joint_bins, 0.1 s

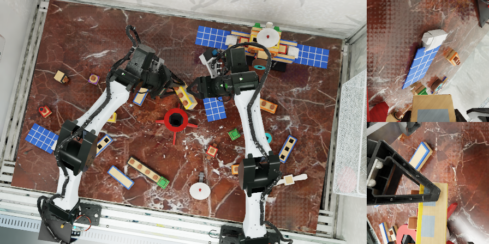R joints 16 134 125 -67 -43 0, 451 -54 147, -1 71 -70, 36 -65 -67, 58. L joints -21 131 103 -32 45 -70, 461 6 100, 10 -79 -61, 56 -46 69, 31. Camera 126 -62 1361, 17 3 -98, 15 -99 0

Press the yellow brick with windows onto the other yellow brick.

128 128 128 128 128 128 158 133 115 120 113 117 120 0
